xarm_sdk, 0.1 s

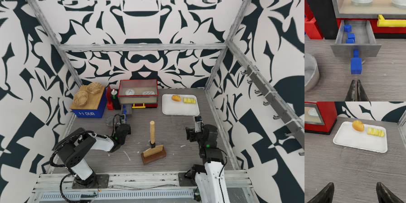R 248 -299 170, 84 12 -54, 15 -99 2, 69. L 354 140 51, 90 1 -44, 1 -100 0, 5. Camera -120 -47 884, 63 -1 -78, -2 -100 0
right.set_servo_cartesian([247.6, -299.4, 169.6, 177.8, -57.6, 10.5])
right.set_gripper_position(637)
left.set_servo_cartesian([353.5, 139.7, 51.5, 179.5, -64.0, 1.2])
left.set_gripper_position(44)

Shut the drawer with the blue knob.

right.set_servo_cartesian([247.6, -299.5, 169.5, 177.9, -57.5, 10.4])
right.set_gripper_position(645)
left.set_servo_cartesian([385.9, 136.4, 58.0, 179.3, -64.8, 1.2])
left.set_gripper_position(42)
